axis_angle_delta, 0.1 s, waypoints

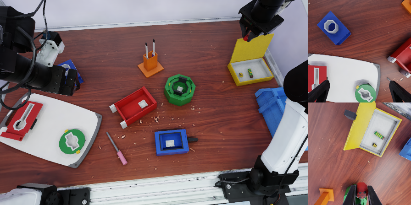R 423 -333 206, 14 -12 -98, -87 -50 -7, 17. L 309 249 187, 37 -7 -92, -26 -97 -3, 95. Camera 10 11 617, 44 -5 -90, -9 -100 0

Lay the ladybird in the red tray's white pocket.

right position: -1.6 9.5 2.7; rotation: -0.19 -0.57 -0.80 3.8; gripper: 1.2
left position: 0.1 0.0 0.0; rotation: -0.36 -0.21 -0.91 0.5; gripper: 9.6
